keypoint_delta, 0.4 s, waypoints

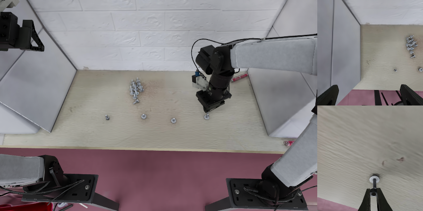R 175 507 348, -3 100 -2, 90 3 43, 11. L -353 243 367, -1 87 50, 100 2 -1, 92. Camera 556, -1 81 59, 100 2 0

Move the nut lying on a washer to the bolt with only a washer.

R501504498506501500498501496 L500500500
